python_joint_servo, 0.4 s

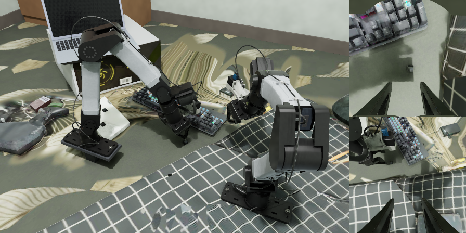R joints 23 56 44 -49 -15 -25, 203 -166 207, 33 42 -84, 79 -62 0, 55. L joints -56 100 47 -20 -9 -25, 206 39 61, 29 -16 -95, -49 -87 -1, 58. Camera -584 -310 822, 71 33 -62, 42 -91 0
right.servo_j([0.404, 0.981, 0.771, -0.853, -0.260, -0.431])
right.gripper.move(0.055)
left.servo_j([-0.980, 1.738, 0.823, -0.357, -0.152, -0.439])
left.gripper.move(0.058)

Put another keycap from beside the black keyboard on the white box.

right.gripper.move(0.056)
left.servo_j([-0.992, 1.855, 0.818, -0.237, -0.155, -0.451])
left.gripper.move(0.059)
